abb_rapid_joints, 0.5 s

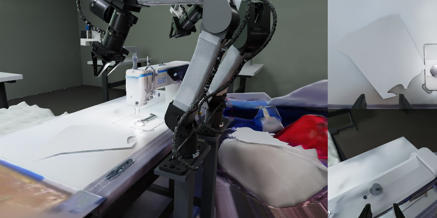R joints -36 53 71 -49 -5 -3, 239 -288 350, 74 -43 -51, -50 -87 1, 26. L joints 0 69 71 -63 0 0, 284 135 234, 48 1 -88, 0 -100 -1, 40. Camera -224 713 332, 44 -86 -27, -89 -46 1
T_ROB_R: MoveAbsJ [-35.7,52.9,70.7,-48.8,-4.9,-3.1], vmax, fine, tool0;
T_ROB_R: g_MoveTo 26.3;
T_ROB_L: MoveAbsJ [-0.3,68.7,70.8,-63.4,-0.5,-0.1], vmax, fine, tool0;
T_ROB_L: g_MoveTo 39.8;

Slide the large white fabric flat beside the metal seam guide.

T_ROB_L: MoveAbsJ [-0.8,99.6,74.8,-59.4,-0.4,-1.0], vmax, fine, tool0;
T_ROB_L: g_MoveTo 40.0;
